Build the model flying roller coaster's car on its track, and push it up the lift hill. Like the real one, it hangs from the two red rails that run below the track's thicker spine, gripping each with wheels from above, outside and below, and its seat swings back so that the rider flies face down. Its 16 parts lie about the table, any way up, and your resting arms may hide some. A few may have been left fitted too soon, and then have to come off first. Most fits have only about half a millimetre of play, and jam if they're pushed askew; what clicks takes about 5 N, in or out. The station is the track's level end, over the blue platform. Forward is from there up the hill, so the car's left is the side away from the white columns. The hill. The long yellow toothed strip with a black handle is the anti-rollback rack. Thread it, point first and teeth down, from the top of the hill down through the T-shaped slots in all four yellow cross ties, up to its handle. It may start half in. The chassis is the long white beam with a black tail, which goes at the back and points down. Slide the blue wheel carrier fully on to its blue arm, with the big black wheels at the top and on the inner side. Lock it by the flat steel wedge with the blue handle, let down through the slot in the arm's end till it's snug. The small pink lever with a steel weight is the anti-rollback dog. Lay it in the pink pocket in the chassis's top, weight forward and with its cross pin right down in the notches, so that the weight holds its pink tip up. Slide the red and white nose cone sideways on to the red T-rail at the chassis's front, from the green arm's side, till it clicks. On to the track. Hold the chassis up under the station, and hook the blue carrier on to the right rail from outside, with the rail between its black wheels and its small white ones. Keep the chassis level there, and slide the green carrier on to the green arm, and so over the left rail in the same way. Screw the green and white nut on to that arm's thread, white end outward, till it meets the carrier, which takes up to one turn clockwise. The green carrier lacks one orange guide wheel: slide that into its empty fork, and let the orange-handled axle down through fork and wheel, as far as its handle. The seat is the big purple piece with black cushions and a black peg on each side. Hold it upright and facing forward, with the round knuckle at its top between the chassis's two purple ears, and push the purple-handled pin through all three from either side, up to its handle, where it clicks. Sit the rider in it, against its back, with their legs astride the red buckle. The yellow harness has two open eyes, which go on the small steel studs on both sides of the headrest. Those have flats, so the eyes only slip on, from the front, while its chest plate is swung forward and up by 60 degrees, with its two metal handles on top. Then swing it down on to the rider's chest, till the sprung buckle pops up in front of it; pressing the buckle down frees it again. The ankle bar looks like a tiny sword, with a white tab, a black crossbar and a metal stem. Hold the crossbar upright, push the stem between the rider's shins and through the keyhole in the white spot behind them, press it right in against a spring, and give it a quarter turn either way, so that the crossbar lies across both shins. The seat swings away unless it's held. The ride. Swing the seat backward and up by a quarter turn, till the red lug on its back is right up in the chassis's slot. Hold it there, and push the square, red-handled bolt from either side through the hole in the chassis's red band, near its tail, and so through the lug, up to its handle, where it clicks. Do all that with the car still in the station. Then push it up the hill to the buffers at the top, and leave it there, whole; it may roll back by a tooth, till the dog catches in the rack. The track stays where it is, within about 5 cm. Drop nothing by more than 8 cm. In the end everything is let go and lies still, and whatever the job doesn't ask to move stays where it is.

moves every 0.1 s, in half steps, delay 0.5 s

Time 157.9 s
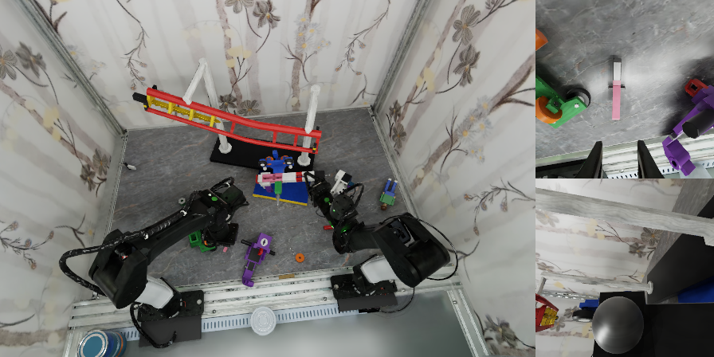C560 R527701365455504589517598504020 L458724314502599489598496482029

R498480502507500507490 L486514499501504508500
R498480502507500507490 L486512499501504508500
R498480502507500507490 L486512499501504508500
R498482502507500507490 L486512499501504508500
R498486502506500505490 L486514499501504508500
R498494502 L486512499501504508500
L486512499501504508500
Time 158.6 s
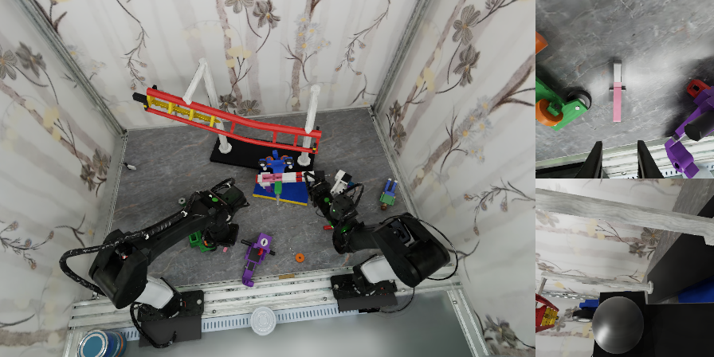C560 R526701365455504589517598504020 L458725314501599490598497481029

L486512499501504508500
R498502502 L486512499501504508500
R498504502 L486512499501504508500
R498504502 L488512499501504508500
R498502502 L492510499501504506500
